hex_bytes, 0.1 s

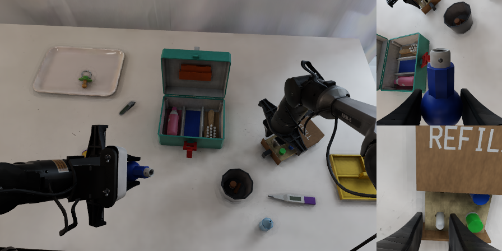R 235 657 339, 1 100 2, 47 2 -88, 27. L -103 483 180, 60 71 36, -1 45 -89, 37. Camera 693, 0 87 50, 100 -1 0

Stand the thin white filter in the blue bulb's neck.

800800800800800800BA9800800800800800800FFF
